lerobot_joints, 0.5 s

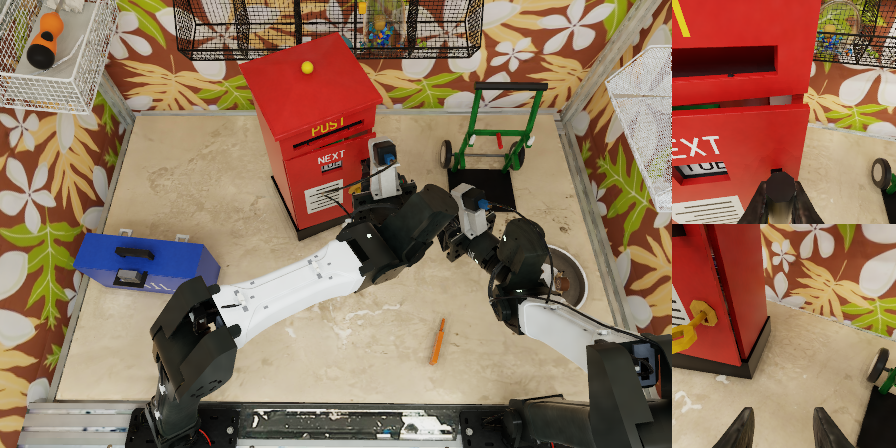R joints 8 83 27 43 -26 -7, 380 -177 150, 80 55 -23, 57 -82 1, 40. L joints -57 116 98 -15 -68 -31, 404 -37 256, 95 23 -22, 24 -97 0, 17. Camera -5 10 855, 45 2 -89, 1 -100 -2
{"right_j1.pos": 7.5, "right_j2.pos": 83.1, "right_j3.pos": 26.6, "right_j4.pos": 42.8, "right_j5.pos": -26.4, "right_j6.pos": -6.7, "right_grip.pos": 43, "left_j1.pos": -57.1, "left_j2.pos": 116.3, "left_j3.pos": 97.8, "left_j4.pos": -14.8, "left_j5.pos": -67.8, "left_j6.pos": -31.3, "left_grip.pos": 18}

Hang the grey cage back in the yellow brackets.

{"right_j1.pos": 7.5, "right_j2.pos": 83.1, "right_j3.pos": 26.6, "right_j4.pos": 42.8, "right_j5.pos": -26.4, "right_j6.pos": -6.7, "right_grip.pos": 43, "left_j1.pos": -56.2, "left_j2.pos": 120.7, "left_j3.pos": 104.9, "left_j4.pos": -21.2, "left_j5.pos": -71.5, "left_j6.pos": -35.5, "left_grip.pos": 0}
